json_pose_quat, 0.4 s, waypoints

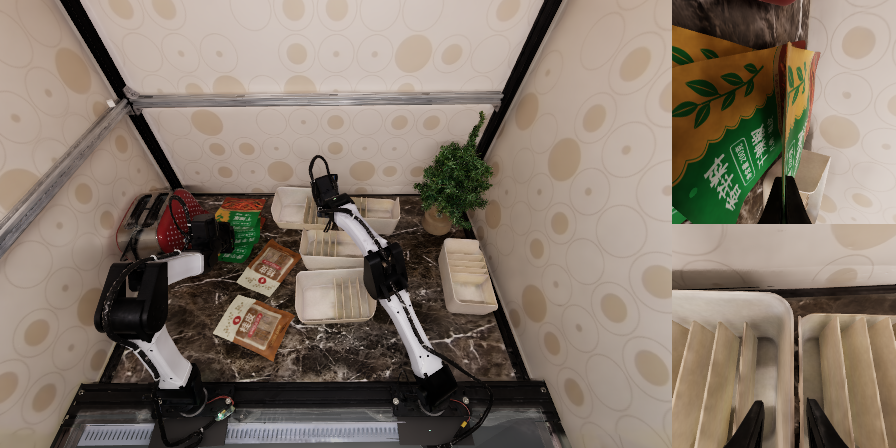R 604 -54 89, 69 -6 -72, -6 -100 3, 31. L 496 300 100, 85 -2 -53, 53 -1 85, 2. Camera -123 -58 889, 63 0 -78, 0 -100 0
{"right": {"position": [0.604, -0.054, 0.089], "rotation": [0.023, 0.927, -0.021, 0.373], "gripper": 0.031}, "left": {"position": [0.496, 0.300, 0.100], "rotation": [0.350, 0.624, 0.612, 0.337], "gripper": 0.002}}

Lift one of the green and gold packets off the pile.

{"right": {"position": [0.577, -0.047, 0.123], "rotation": [0.016, 0.929, -0.021, 0.370], "gripper": 0.032}, "left": {"position": [0.498, 0.297, 0.166], "rotation": [0.367, 0.621, 0.599, 0.348], "gripper": 0.000}}
